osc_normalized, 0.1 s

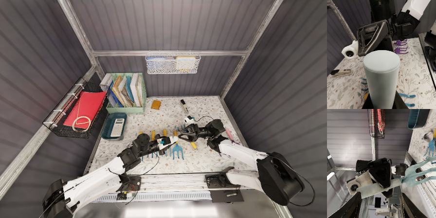R 207 -45 247, -9 99 4, -1 4 -100, 56. L 176 6 238, 34 -92 -20, -92 -28 -29, 21. Camera -50 59 796, 63 -1 -78, -2 -100 -1

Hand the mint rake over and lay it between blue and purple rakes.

[0.025, 0.007, 0.003, 0.000, 0.000, 0.000, -0.19, -0.001, 0.000, -0.005, -0.121, 0.328, 0.022, 0.93]
